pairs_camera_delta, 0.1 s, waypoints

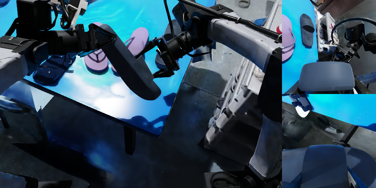R 9 -80 671, -84 46 28, 52 82 24, 66. L -95 -143 623, 83 -16 54, 54 -5 -84, 67. Camera 729, 4 -50 -86

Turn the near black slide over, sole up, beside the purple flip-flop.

R: position x=+0 y=+3 z=-2 rotation rx=-3.5 ry=-1.2 rz=+1.1 grip=+25 | L: position x=+1 y=+1 z=+5 rotation rx=-0.9 ry=+1.5 rz=+0.3 grip=-41
